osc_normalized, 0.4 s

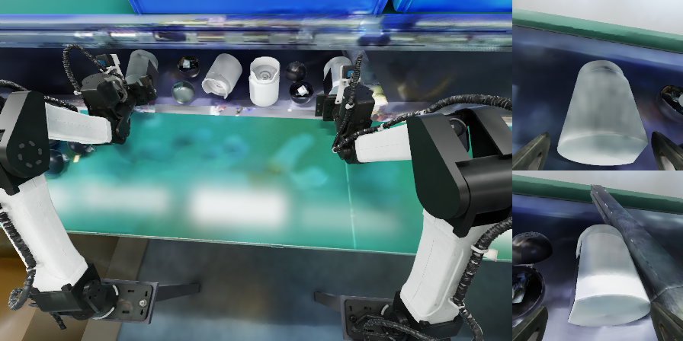R 560 -230 69, 95 -4 -31, -1 -99 12, 94. L 586 384 72, 96 12 -26, 16 -98 11, 94. Camera 62 -37 601, 42 5 -91, 6 -100 -3

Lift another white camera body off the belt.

[0.155, -0.011, -0.061, -0.007, -0.003, -0.011, -1.00, 0.168, 0.021, -0.068, -0.001, 0.005, 0.005, -1.00]
